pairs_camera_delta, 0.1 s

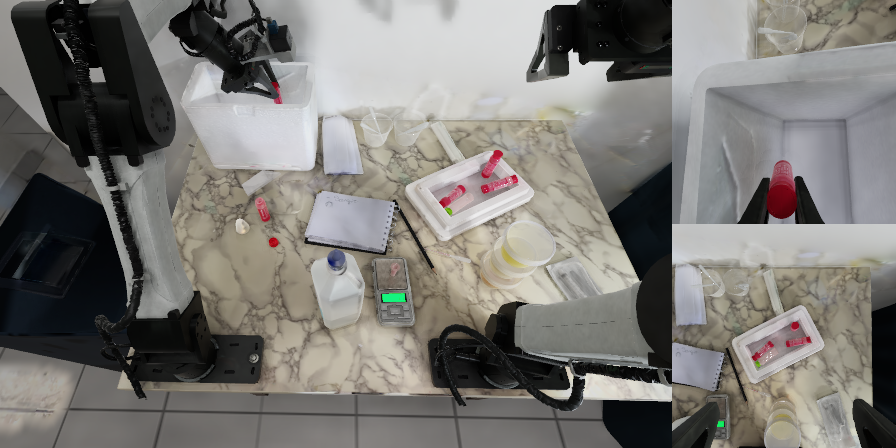R 286 -182 394, 1 5 100, 100 -1 -1, 94. L -123 -262 642, 59 28 76, -4 95 -32, 18. Camera 560, -1 -52 -86

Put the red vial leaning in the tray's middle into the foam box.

R: position x=+0 y=+0 z=+0 | L: position x=-1 y=+37 z=+42 rotation rx=-6.6 ry=-0.4 rz=+0.3 grip=-13
